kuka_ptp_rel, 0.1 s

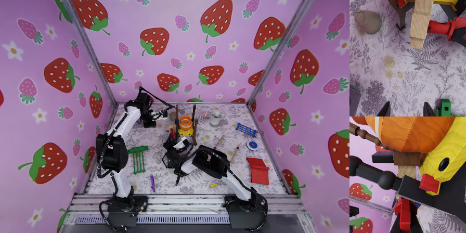R joints 63 136 67 71 60 63, 363 82 99, 100 4 1, 3 -44 -90, 9. L joints -11 106 97 -62 12 68, 411 187 173, 27 -28 -92, -96 -18 -22, 37. Camera -124 55 882, 64 0 -77, 0 -100 -1

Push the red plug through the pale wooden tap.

R: PTP_REL {A1 0.38, A2 0.66, A3 1.19, A4 0.04, A5 1.11, A6 -0.01}
R: GRIP(0.0)
L: GRIP(38.1)
